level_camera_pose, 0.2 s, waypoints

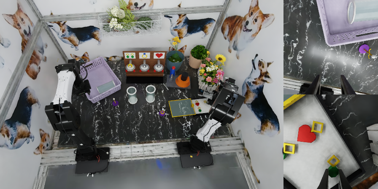R 439 934 508, -15 97 21, 45 -12 89, 16. L -362 793 496, 2 100 6, 92 -4 40, 32. Camera 977, -2 85 52, 100 2 0
R610734377485597521545488589016 L410698374502600506592496540032

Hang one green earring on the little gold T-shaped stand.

R610729378488597523543484589000 L408696373499600508592498539032
